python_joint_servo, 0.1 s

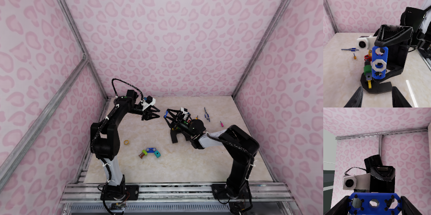R joints 37 107 45 77 -18 102, 359 36 245, 54 81 25, 3 27 -96, 67. L joints -7 107 92 -57 72 71, 366 94 243, -4 -96 -29, -100 3 3, 41. Camera -133 67 872, 66 0 -75, -1 -100 -1
right.servo_j([0.651, 1.866, 0.791, 1.344, -0.321, 1.778])
right.gripper.move(0.067)
left.servo_j([-0.131, 1.875, 1.602, -0.997, 1.263, 1.231])
left.gripper.move(0.041)

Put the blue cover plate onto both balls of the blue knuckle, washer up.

right.gripper.move(0.025)
left.servo_j([-0.135, 1.847, 1.601, -0.972, 1.293, 1.222])
